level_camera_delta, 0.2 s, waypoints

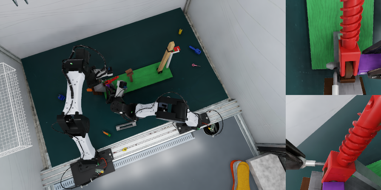R -196 983 291, -55 22 80, 67 70 27, 19. L -243 948 323, 24 97 7, 30 -1 -96, 6. Camera 1093, 0 97 25, 100 0 0

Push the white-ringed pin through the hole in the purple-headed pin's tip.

R501496506500502500481 L502500500500500500494
